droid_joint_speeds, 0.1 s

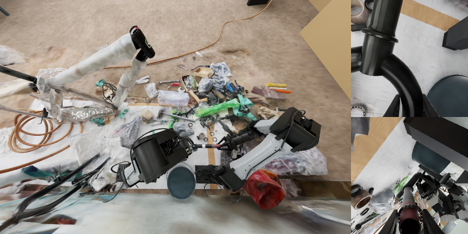R joints -46 146 69 -74 -20 72, 148 -275 131, -31 83 -47, -60 21 77, 35. L joints -59 124 23 38 19 9, 100 -67 78, -6 -53 -84, -95 -22 21, 31. Camera 94 1 799, 36 1 -93, 2 -100 -1

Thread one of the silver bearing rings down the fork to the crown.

[0.00, 0.00, -0.01, 0.01, -0.01, 0.00, 0.67, 0.00, 0.00, 0.00, 0.00, 0.00, 0.00, 1.00]
